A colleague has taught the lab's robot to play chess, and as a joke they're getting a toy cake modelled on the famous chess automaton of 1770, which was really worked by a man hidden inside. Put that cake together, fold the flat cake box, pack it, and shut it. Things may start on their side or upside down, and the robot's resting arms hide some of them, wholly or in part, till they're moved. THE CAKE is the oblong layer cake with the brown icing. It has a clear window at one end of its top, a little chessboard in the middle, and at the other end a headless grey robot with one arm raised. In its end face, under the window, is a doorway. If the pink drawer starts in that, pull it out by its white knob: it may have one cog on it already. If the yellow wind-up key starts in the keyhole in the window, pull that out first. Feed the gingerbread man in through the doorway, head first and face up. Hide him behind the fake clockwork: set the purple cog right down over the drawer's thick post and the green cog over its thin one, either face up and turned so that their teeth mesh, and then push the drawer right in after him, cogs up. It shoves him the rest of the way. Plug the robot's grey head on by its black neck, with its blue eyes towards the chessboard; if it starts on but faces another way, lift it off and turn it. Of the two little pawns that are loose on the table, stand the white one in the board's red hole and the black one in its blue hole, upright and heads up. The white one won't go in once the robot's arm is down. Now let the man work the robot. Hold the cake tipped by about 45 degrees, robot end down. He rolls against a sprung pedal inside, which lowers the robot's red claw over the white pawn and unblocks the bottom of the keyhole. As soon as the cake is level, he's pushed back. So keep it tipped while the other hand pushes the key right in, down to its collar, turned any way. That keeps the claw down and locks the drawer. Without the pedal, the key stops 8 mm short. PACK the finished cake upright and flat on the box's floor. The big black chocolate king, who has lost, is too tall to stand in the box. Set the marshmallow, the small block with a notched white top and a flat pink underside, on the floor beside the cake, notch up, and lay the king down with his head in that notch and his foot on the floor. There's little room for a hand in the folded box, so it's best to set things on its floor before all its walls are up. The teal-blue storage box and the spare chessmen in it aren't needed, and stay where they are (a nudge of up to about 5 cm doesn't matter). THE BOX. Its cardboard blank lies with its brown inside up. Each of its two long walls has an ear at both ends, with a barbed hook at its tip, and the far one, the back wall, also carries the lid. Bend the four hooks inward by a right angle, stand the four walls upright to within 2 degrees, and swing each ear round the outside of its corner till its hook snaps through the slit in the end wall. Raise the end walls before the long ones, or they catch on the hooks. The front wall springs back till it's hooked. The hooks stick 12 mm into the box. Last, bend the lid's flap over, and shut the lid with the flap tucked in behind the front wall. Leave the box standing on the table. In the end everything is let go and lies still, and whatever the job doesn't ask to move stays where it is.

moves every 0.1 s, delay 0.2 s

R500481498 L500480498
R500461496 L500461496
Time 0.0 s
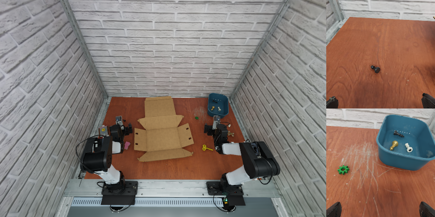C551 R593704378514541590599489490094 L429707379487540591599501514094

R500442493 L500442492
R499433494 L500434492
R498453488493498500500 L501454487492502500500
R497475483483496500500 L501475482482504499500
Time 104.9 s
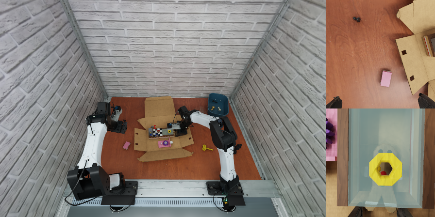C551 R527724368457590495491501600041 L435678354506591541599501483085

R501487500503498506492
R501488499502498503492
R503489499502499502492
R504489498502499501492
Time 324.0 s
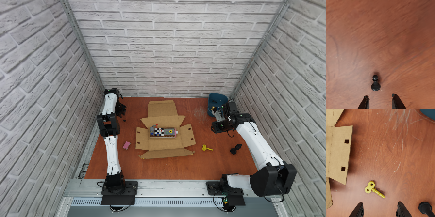C551 R583680354490593537598502522041 L422715402504600499556498583025

R506487502505504498500 L500505494496499500500
R506487502505503498500 L500507494496499500500
R506487502505503498500 L500507494496499500500
R506487502505503498500 L500507495496499499500
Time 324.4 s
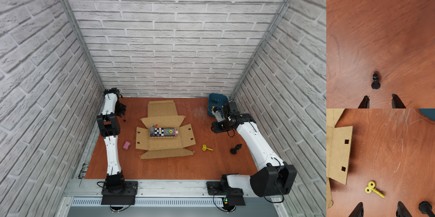C551 R583680354490592537598502521041 L422714402504600499556498583025

R506487502505503498500 L500507495496499499500
R506487503505503497500 L500507495496499500500
R506488503505503498500 L500508494496499500500
R505489503505503498500 L500508494496499500500
R504490502504503499500 L500508494496499499500
R504490502504503499500 L500508494496499499500
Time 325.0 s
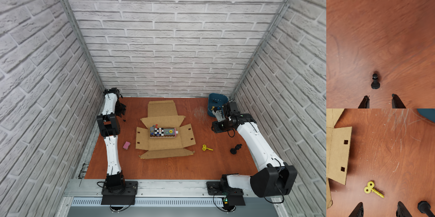C551 R583679354491592538598501521041 L422714402504600499555498583025

R504490502504502499500 L500508494496499499500
R504490502504502499500 L500508494496499500500
R504490502504502498500 L500508494496499500500
R504490502504502498500 L500508494496499500500
R503490502504502498500 L500508494496500499500
R503490502504502499500 L500508494497500499500
R503490502504502499500 L501507494497500500500
R503490502504502499500 L500507495497500500500
R503490502504502499500 L500503497
R503490502504502499500 L500502499
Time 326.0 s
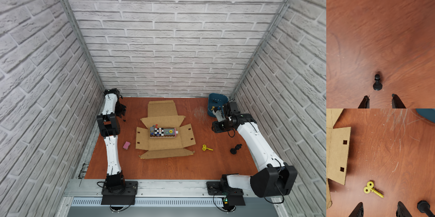C551 R584679354491592538598501520041 L422715401505600497555500584025

R503491502504502499500 L500508499
R502492502503502499500 L502521498
R502493502503502499500 L503535496499502500500
R502493502503501499500 L503532496
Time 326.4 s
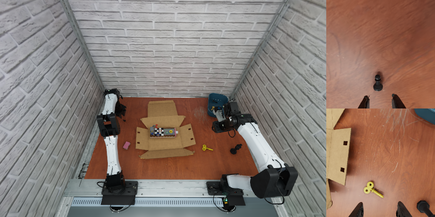C551 R584679354492592539598501520041 L422717401505600496555500584025

R502494502503501499500 L501512504504502501500
R502494502503501499500 L500503508505502501500
R502494502503501499500 L501503507503502501500
R502494502503501499500 L501503506503502501500
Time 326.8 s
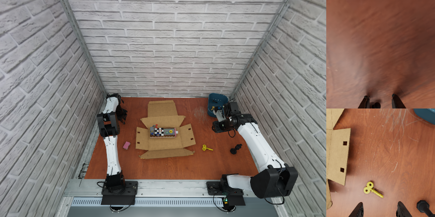C551 R584679354492592539598501519041 L422725397506600493555503584024

R502494502503501499500 L501503506503502501500
R502494502503501499500 L500503506503501501500
R502494502503501499500 L500503506503501501500
R501494502 L500503506503502501500
R501496503 L501503506503502501500
R501497503 L501503506503502501500
R501498503 L501503506503502501500
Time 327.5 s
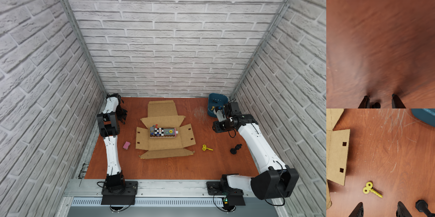C551 R584678353493591540598500519041 L422725397506600493555503584024

R500498503 L500503506503501501500
R500498503 L501503506503501501500
R500498503 L500503506503501501500
R500498503 L500503505
R499498503 L499503505
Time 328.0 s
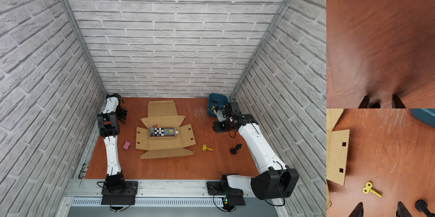C551 R584677353493591540598499519041 L422725397506600493555503584024

R500499502 L499503505
L500503505
L500503505
L500503505
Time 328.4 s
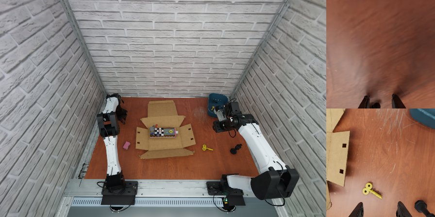C551 R584677354493591541598499518041 L422725397506600493555503584024

L500503505
L500503505
L500503505
L499503505
L500503505
L500503505
L500503505
L499503505
L499503505
L500503505
L500503505
L500503505
L500503505
L500503505
L500503505
L500503505
L499503505
L499502505
L500503505
L500503505
L500503505
L500502505
L500503505
L500503505
L499503504
L499503504
L500503504502501501495
L500503505502501501495
L500503504501501501495
L498502502501501501495
L499502501500501501495
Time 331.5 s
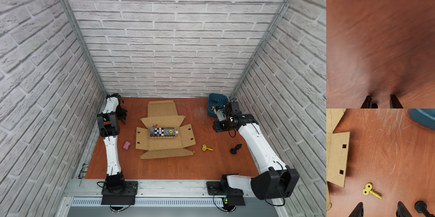C551 R584677354493591542598499518041 L422725399506600495555501584019

L500503499499501501495
L500502499499501501495
L500502498499501501495
L500502498499501501495
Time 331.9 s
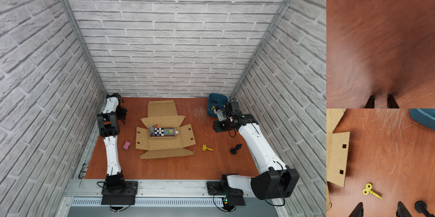C551 R584677354493591542598499518041 L422725400506600497555500584012

L500503497498501501495
L500503497
L501502496
L501502496
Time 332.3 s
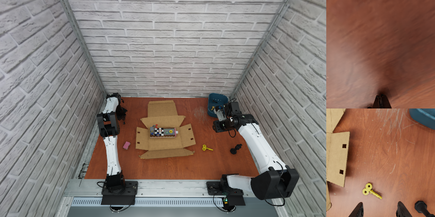C551 R584677354493591542598499518041 L422725400505600498555499584000

L500502496
L500503496
L500502496
L500502496
L500502496
L500502496
L500502496
L500502496
L500502496
L500502496
L500502496
L500502497
L500502498
L500502498
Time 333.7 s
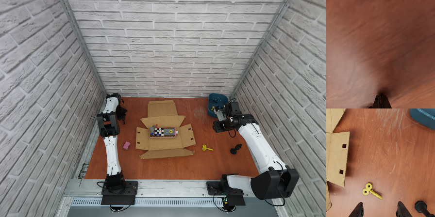C551 R584677354493591542598499518041 L422725400505600497555500584000

L500502498
L500502498
L500502498
L500502498
L500502498
L500502498
L500502499
L500502499
L500502499
L500502499
L500502499
L500502499
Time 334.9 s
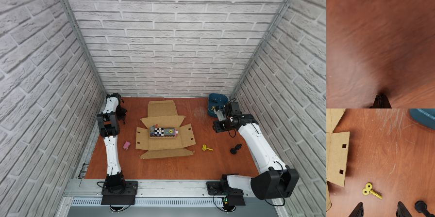C551 R584677354493591542598499518041 L422725400505600496555500583000

L500502499500500500524
L500502499500500500524
L501502500500500500514
L501502501
L501502501
L501502501
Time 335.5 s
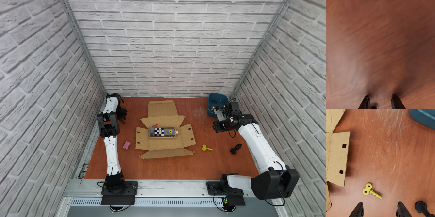C551 R584677354493591542598499518041 L422725399504600495555501583024

L501502501
L501502501
L501502501
L501502501
L501502501
L501502501
L501502501
L501502501
L501502501
L501494501
L501485500
L500474501
L499463501
L499468500
L500480495
L501492491
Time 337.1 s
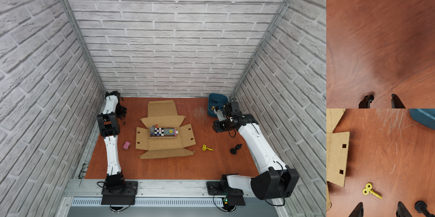C551 R584677354493591542598499518041 L421719401504600497555500583024

L501495493
L500495496
L500495497
L500495498
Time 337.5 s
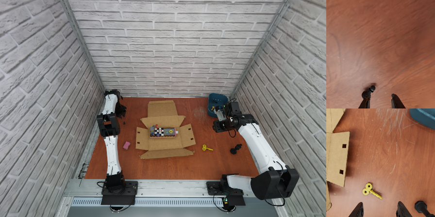C551 R584677354493591542598499518041 L421717400504600496555501583024

L500495498
L500495498
L500495498
L500495498
L500495498
L500495498
L500495498
L500495498
L500495498
L500495498
L500495498
L500495498
L500495498
L500495498
L500495498
L500495498
L500495499
L500495499
L501495497500508500500
L503495496501517500500
L504495494501523500500
L505493495501527500500
L504485500505528500500
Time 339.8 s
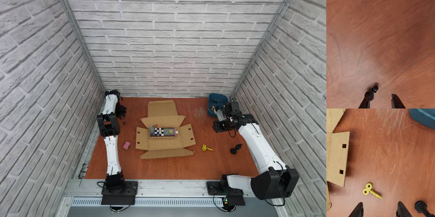C551 R584677354493591542598499518041 L422719398505600492562503578024

L504480502506529501500
L504480501506530501500
L503478502507530501500
L504477503507530500500
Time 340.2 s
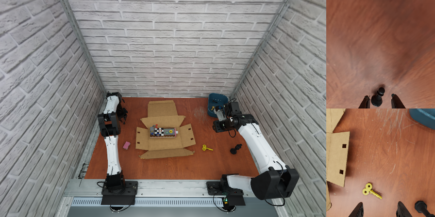C551 R584677354493591542598499518041 L424722395504599488580504559024

L503477503507530500500
L502477505507521500500
L501478505507513500500
L500478507507507501500
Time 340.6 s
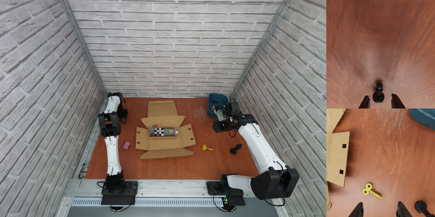C551 R584677354493591542598499518041 L425722393502599487595503532024

L499478507507504501500
L500478507507502501500
L500478507507501500500
L500478507507501500500
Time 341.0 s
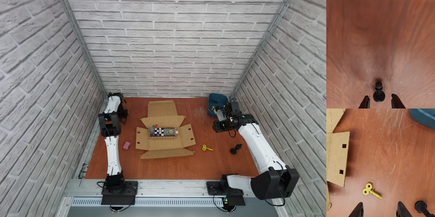C551 R584677354493591542598499518041 L425722393501599487596503527024

L501478507507501500500
L500478507507500500500
L500478507507500500500
L500478507507500500500
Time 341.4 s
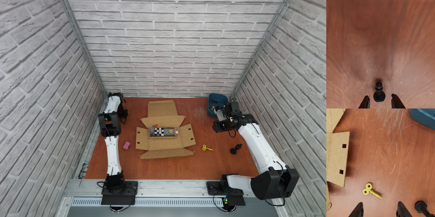C551 R584677354493591541598499518041 L425722393501599487596503527024

L501478507507500500500
L501478507507500500500
L500478507507500500500
L501478507507500500500
L501478507507500500500
L501478507507500500500
L500478507507500500500
L500478507507500500500
L501480506507500500500
L501485505505500500500
L501488504504500500500
L501489505504500500500
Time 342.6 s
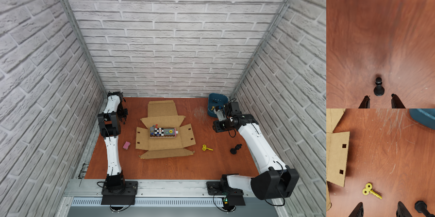C551 R584677354493591541598499518041 L425719394501599490596502527024

L501489505504500500500
L501489505504500500500
L500499505504500500500
L499518503504499500500
L498527501503498500500
L498519503504498500500
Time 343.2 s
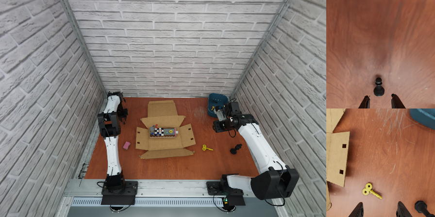C551 R584677354493591541598499518041 L425720394501599490596502527024

L497505509506498500500
L497502509505498500500
L497502509504498500500
L498502509504499500500
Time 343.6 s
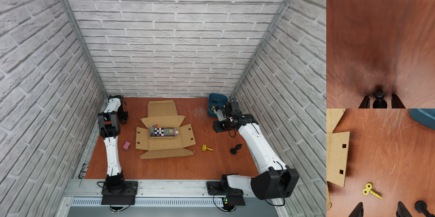C551 R584677354493591541598499518041 L425725391501599489596502527024

L498502509504499500500
L498502509504498500500
L497502509504498500500
L497502509504498500500
L497502509504498500500
L498502509504498500500
L498502508504498500500
L498502508504499500500
L498502508504499500500
L498502508504499500500
L499502507503499500500
L499502506503499500500
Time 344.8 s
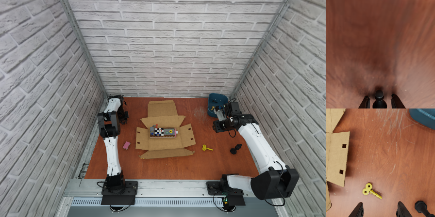C551 R584677354493591541598499518041 L425725392501599490596502527024

L499502505
L498502505
L499502505
L499502505
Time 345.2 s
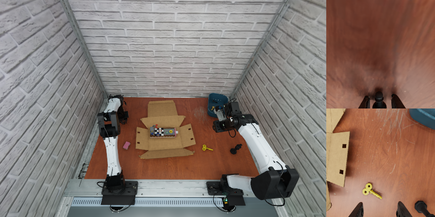C551 R584677354493591541598499518041 L425725392501600491596502527024

L499502505
L498502504
L498502504
L499502504
L500502504
L500502504
L500502504
L499502504
L499502503
L500502503
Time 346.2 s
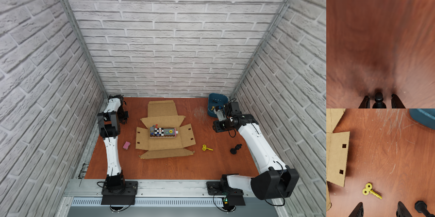C551 R584677354493591541598499518041 L425725393500600491596502527024

L500502503
L500502503
L499502503
L500502503
L500502503
L500502503
L500502503
L500502503
L500502503
L500502503501499499495
L500502503501499499495
L500502501500499500495
L500502498499499500495
L500502496498500500495
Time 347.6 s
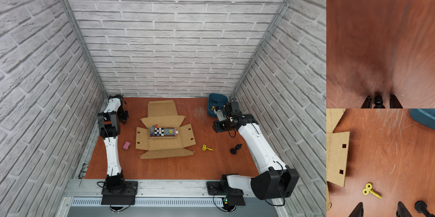C551 R584677354493591541598499518041 L425725394500600494596501527019

L501502495497500499495
L500502494497500500495
L500502494497500500495
L500502494497500500495
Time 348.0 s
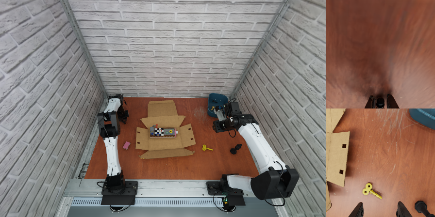C551 R584677354493591541598499518041 L425725395501600496596501528012

L501502493497500499495
L501502493496500499495
L500502493497500500495
L500502494497500500508
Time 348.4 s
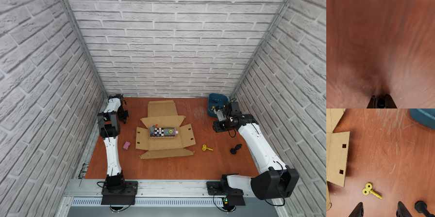C551 R584677354493591541598499518041 L425725395501600496596501528009

L500502494497500500500
L500502494497500500500
L500502494497500500500
L500502494497500500500
L500502494497500500500
L500502494497500500500
L500502494497500499500
L500502494497500500500
L500501494
L500502494
L500502494
L500501494
L500501494
L500501494
L500501494
L500501494
L500501494
L500502498
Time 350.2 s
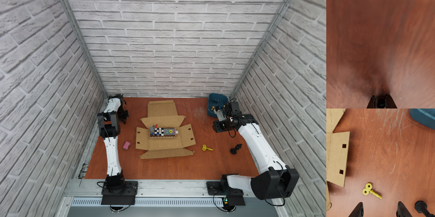C551 R584677354493591541598499518041 L425725395500600495596501528009

hold
L500502502
L500501503
L500501503
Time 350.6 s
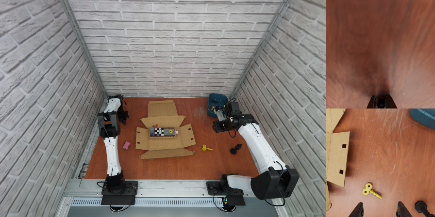C551 R584677354493591541598499518041 L425725393500600492596502528009

L500502503
L500501503
L500493503
L500484502
L501478502503501499500
L501473505506502499500
L502475503514506497500
L504475501521509496500
L505474502528512495500
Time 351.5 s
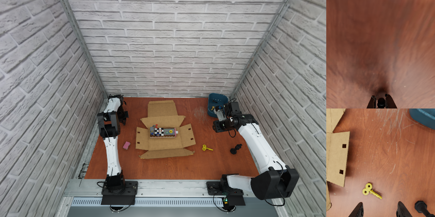C551 R584677354493591541598499518041 L425724391501599489596502527009

L504473515535513494500
L504476522538515494500
L505479524538516494500
L505479523537516494500
